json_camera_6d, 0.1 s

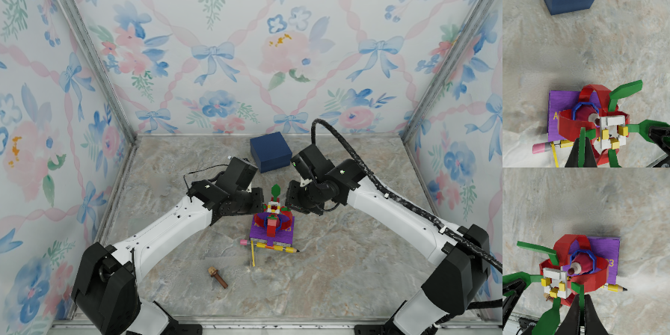R 112 106 806, -33 36 87, 91 36 20, 3. L 17 101 818, 43 16 89, 90 -15 -41, 3. Camera 881, 0 -62 -78
{"right": {"position": [0.112, 0.106, 0.806], "rotation": [0.238, -0.865, 0.443, 0.913, 0.355, 0.202], "gripper": 0.003}, "left": {"position": [0.017, 0.101, 0.818], "rotation": [-0.068, -0.976, 0.206, 0.900, -0.149, -0.411], "gripper": 0.003}}

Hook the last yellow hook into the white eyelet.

{"right": {"position": [0.112, 0.106, 0.806], "rotation": [0.238, -0.865, 0.443, 0.913, 0.355, 0.203], "gripper": 0.000}, "left": {"position": [0.017, 0.099, 0.814], "rotation": [-0.067, -0.975, 0.213, 0.908, -0.148, -0.392], "gripper": 0.000}}
